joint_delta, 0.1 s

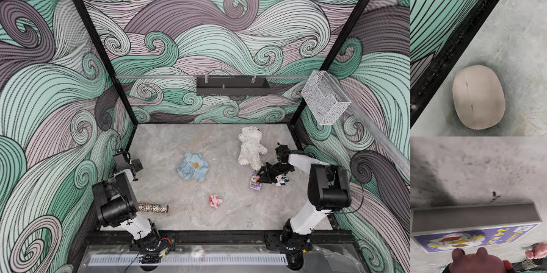R joints -4 101 59 -52 -35 98, 282 -223 48, -1 57 -82, -97 18 14, 38. L joints 28 93 43 5 -1 -2, 360 493 53, 61 34 -71, 50 -87 0, 78. Camera -120 74 881, 64 -1 -76, -1 -100 0

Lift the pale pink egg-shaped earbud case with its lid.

R500505491515500500495 L457569555504395389501
